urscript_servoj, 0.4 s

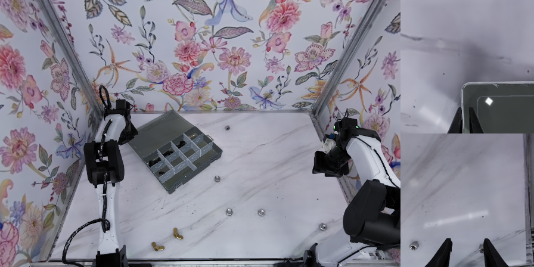R joints -18 93 78 -67 -2 -3, 303 -396 138, 13 0 -99, -26 -97 -3, 40. L joints 6 147 129 -56 -11 -32, 554 395 21, 26 22 -94, 64 -77 -1, 11. Camera -124 40 870, 64 0 -76, -1 -100 -1
servoj([-0.3112, 1.6282, 1.3627, -1.1726, -0.0302, -0.0558]) # right
rq_move(146) # right
servoj([0.1022, 2.5718, 2.2574, -0.9761, -0.1850, -0.5551]) # left
rq_move(226) # left

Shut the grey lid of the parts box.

rq_move(147) # right
servoj([0.1035, 2.5650, 2.2563, -0.9724, -0.1899, -0.5550]) # left
rq_move(255) # left
